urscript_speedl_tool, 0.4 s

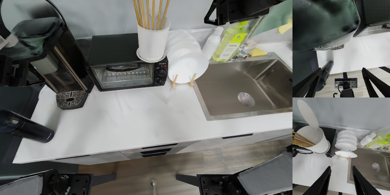R 192 158 354, -18 68 71, 96 -2 27, 52. L -353 261 223, 2 90 43, 100 -1 -3, 93. Camera 744, 0 85 53, 100 0 0

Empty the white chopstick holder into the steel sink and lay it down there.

speedl(in_tool([0.061, -0.103, 0.113, 0.12, 0.17, -0.07]), a=5) # right
rq_move(128) # right
speedl(in_tool([0.000, 0.000, 0.000, 0.00, 0.00, 0.00]), a=5) # left
rq_move(0) # left
